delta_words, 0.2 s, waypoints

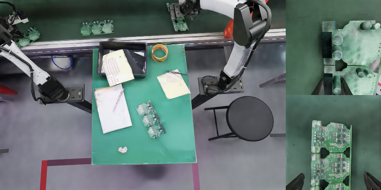R 184 833 644, -12 89 43, 96 0 27, 92. L -671 869 542, 21 98 5, 57 -8 -82, 24. Camera 889, -1 97 23, 100 1 0

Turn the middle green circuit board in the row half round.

R left 5 up 7 away 7 tipaway 1 cw 1 L right 15 up 10 away 64 tipaway 5 cw 19 tipright 1 close 10
